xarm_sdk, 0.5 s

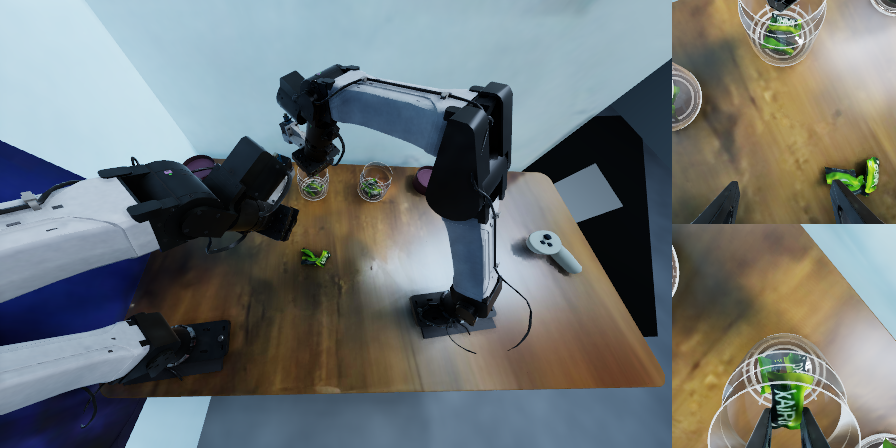R 376 -2 79, 15 13 -98, 62 -79 -1, 21. L 229 81 111, 40 -23 -89, -50 -87 1, 64. Camera 6 7 520, 42 -11 -90, -12 -99 6
right.set_servo_cartesian([376.5, -2.4, 78.5, -179.6, -11.3, 38.1])
right.set_gripper_position(190)
left.set_servo_cartesian([228.9, 80.8, 111.1, 179.6, -27.6, -29.5])
left.set_gripper_position(579)

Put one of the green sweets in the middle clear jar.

right.set_servo_cartesian([369.1, -7.1, 62.7, -179.6, -9.0, 38.1])
right.set_gripper_position(325)
left.set_servo_cartesian([152.1, -5.9, 70.4, 180.6, -11.1, -32.7])
left.set_gripper_position(396)
